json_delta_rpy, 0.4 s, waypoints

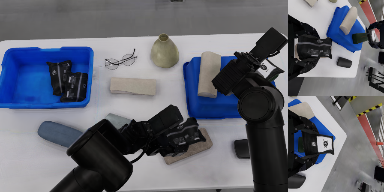R 553 -343 168, 41 -57 -71, -81 -58 0, 68. L 389 -110 89, 25 -66 -71, -94 -35 0, 65. Camera 136 7 852, 46 -1 -89, -3 -100 0

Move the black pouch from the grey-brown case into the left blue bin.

{"right": {"position": {"x": -30.5, "y": 66.1, "z": -8.0}, "rotation": {"roll": 0.1, "pitch": -0.2, "yaw": 26.2}, "grip": 0.60}, "left": {"position": {"x": 62.8, "y": 123.6, "z": 12.0}, "rotation": {"roll": -0.2, "pitch": -0.1, "yaw": 17.2}, "grip": 0.56}}
